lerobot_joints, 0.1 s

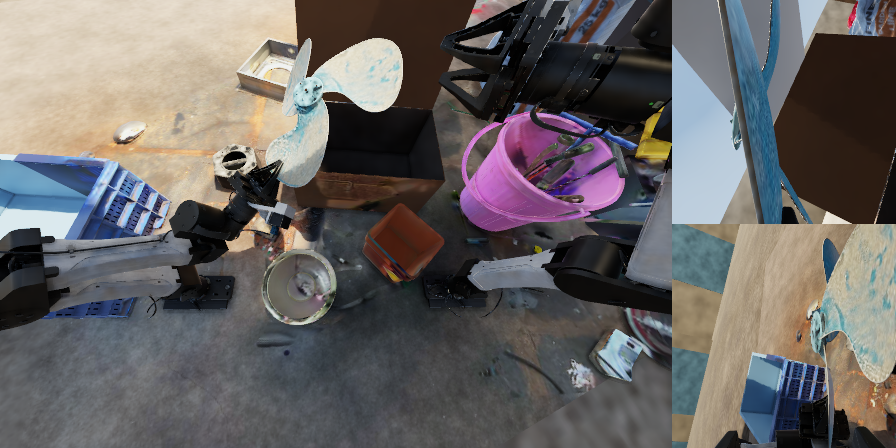R joints 46 81 129 -62 -7 63, 217 -143 542, 58 78 -24, 21 -43 -88, 55. L joints -59 66 23 66 -13 85, 213 118 330, 65 -65 39, 14 -40 -91, 1. Camera -84 16 710, 39 -5 -92, -1 -100 5
{"right_j1.pos": 45.9, "right_j2.pos": 81.4, "right_j3.pos": 129.4, "right_j4.pos": -62.2, "right_j5.pos": -7.1, "right_j6.pos": 62.7, "right_grip.pos": 58, "left_j1.pos": -59.1, "left_j2.pos": 65.5, "left_j3.pos": 22.6, "left_j4.pos": 66.3, "left_j5.pos": -13.2, "left_j6.pos": 84.7, "left_grip.pos": 1}

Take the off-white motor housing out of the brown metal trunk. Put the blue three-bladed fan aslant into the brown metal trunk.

{"right_j1.pos": 45.4, "right_j2.pos": 82.5, "right_j3.pos": 128.0, "right_j4.pos": -65.0, "right_j5.pos": -7.9, "right_j6.pos": 61.6, "right_grip.pos": 59, "left_j1.pos": -58.8, "left_j2.pos": 64.9, "left_j3.pos": 23.9, "left_j4.pos": 69.6, "left_j5.pos": -11.6, "left_j6.pos": 84.0, "left_grip.pos": 0}
